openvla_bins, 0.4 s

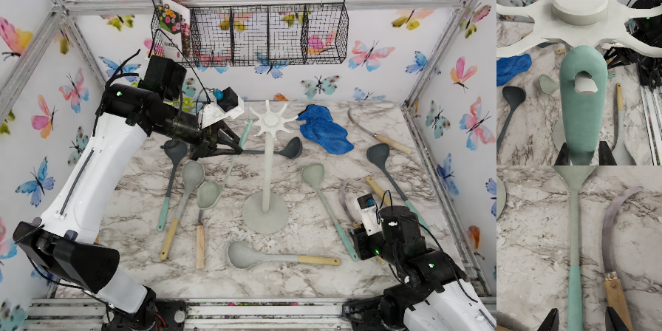R 288 170 781, -19 -10 98, 95 -27 16, 36. L -25 -44 620, 84 27 46, 8 80 -60, 19. Camera 835, -2 -56 -83

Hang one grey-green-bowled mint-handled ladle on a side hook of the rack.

128 128 128 128 128 128 98 128 128 128 129 128 128 92
